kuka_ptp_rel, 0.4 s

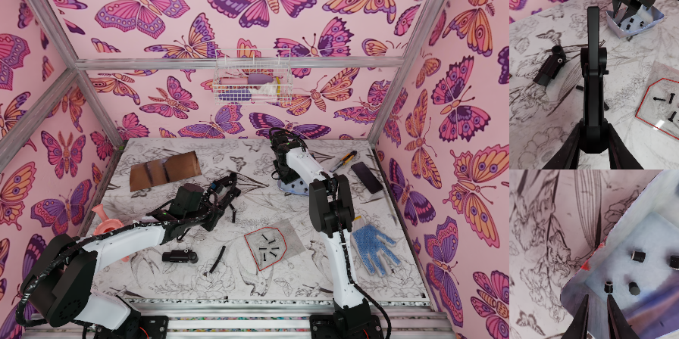R joints 18 137 118 -54 12 82, 522 -176 39, 33 -12 -94, -87 -42 -25, 20. L joints -33 87 47 -4 4 4, 333 74 101, 56 -46 -69, -62 -78 2, 30. Camera -116 -51 884, 62 0 -78, 0 -100 -1

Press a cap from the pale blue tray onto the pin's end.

R: PTP_REL {A1 -0.10, A2 1.42, A3 -0.02, A4 0.59, A5 -0.18, A6 -0.10}
R: GRIP(19.3)
L: GRIP(0.0)
